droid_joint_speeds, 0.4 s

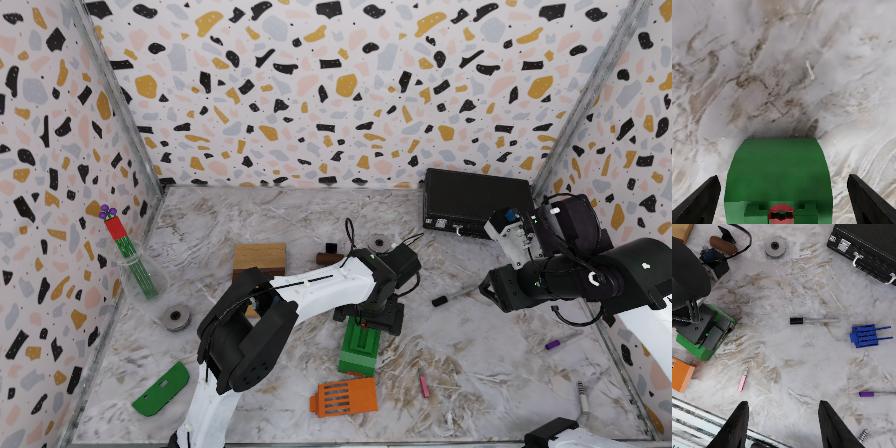R joints 23 64 81 -75 0 0, 231 -209 286, 49 19 -85, 37 -93 0, 50. L joints -51 118 89 -50 -9 -35, 286 -14 56, 25 -7 -97, -26 -97 0, 95. Camera -136 88 848, 66 -4 -75, -2 -100 3

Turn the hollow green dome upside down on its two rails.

[0.00, 0.00, 0.00, 0.00, 0.00, 0.00, 0.49, 0.01, 0.06, -0.04, 0.11, 0.00, 0.01, 0.02]
